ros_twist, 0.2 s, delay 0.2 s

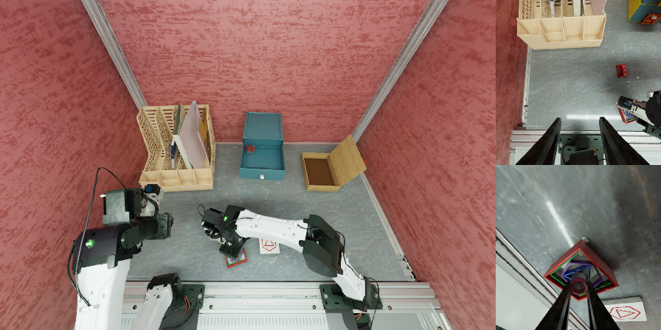R 138 103 44, -13 2 -99, 90 -41 -13, 20. L 177 321 234, 51 0 -86, 1 -100 1, 56. Camera -47 59 799, 63 -1 -78, 0 -100 1

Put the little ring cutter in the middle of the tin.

right_twist: {linear: {x: 0.009, y: 0.009, z: 0.002}, angular: {x: 0.00, y: 0.00, z: 0.00}}
right_gripper: {position: 0.000}
left_twist: {linear: {x: 0.000, y: 0.000, z: 0.000}, angular: {x: 0.00, y: 0.00, z: 0.00}}
left_gripper: {position: 0.057}
